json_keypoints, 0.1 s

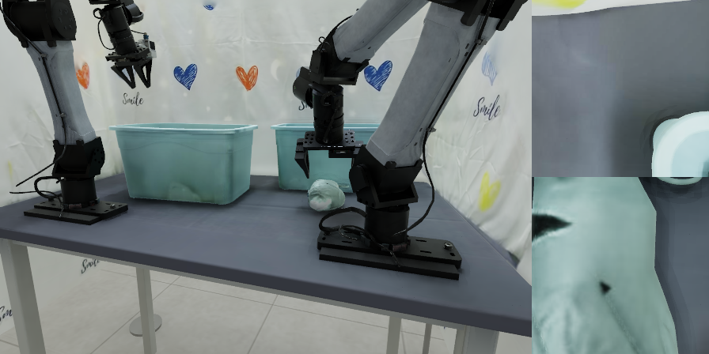R 201 -200 81, 44 0 -90, 9 -100 4, 94. L 277 359 294, 44 0 -90, 3 -100 1, 49. Camera -478 -276 214, 93 31 -21, 32 -95 0
{"right": {"points": [148.4, -199.8, 188.8, 196.0, -143.1, 78.5, 205.8, -256.8, 83.4]}, "left": {"points": [224.3, 358.9, 401.5, 278.0, 324.9, 294.1, 276.0, 393.7, 293.4]}}

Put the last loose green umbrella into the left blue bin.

{"right": {"points": [160.4, -194.6, 167.9, 207.5, -132.5, 60.1, 220.3, -246.3, 61.0]}, "left": {"points": [224.1, 358.8, 401.5, 278.0, 324.4, 294.2, 276.0, 394.2, 293.5]}}
